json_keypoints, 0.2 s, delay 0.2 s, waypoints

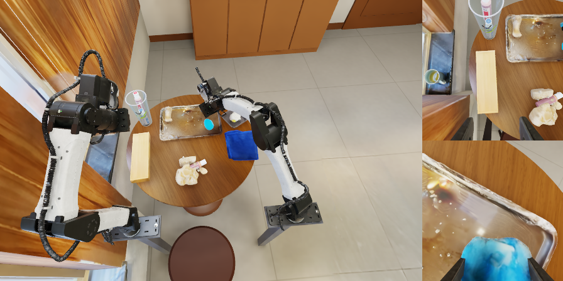R 523 -13 55, 49 26 -83, 51 -86 3, 54. L 260 274 330, 55 1 -84, 1 -100 0, 43. Camera -193 2 900, 53 -2 -85, -7 -100 -3
{"right": {"points": [463.5, -44.8, 154.8, 504.0, 18.4, 54.1, 541.4, -45.3, 56.3]}, "left": {"points": [194.4, 273.2, 430.9, 260.3, 242.7, 330.4, 259.5, 305.7, 330.5]}}

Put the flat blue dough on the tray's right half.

{"right": {"points": [469.0, -41.3, 144.9, 511.1, 23.8, 46.8, 547.1, -36.6, 47.4]}, "left": {"points": [194.0, 273.2, 431.1, 260.2, 241.7, 330.9, 259.4, 305.7, 330.7]}}
